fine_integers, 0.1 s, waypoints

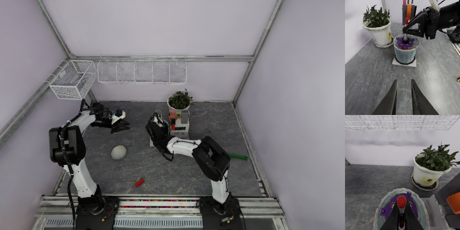R 417 15 174, 95 7 -30, 7 -100 -2, 11. L 393 203 160, 15 -87 -47, -99 -17 0, 25. Camera -132 -64 886, 64 0 -77, 0 -100 0
41666,1462,17423,-24915,-654,-18201,1088,39273,20316,16049,17131,-14457,10313,2488

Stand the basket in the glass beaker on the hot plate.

41754,1760,15136,-25235,-886,-18047,0,39168,20277,15986,17285,-14408,10300,2500
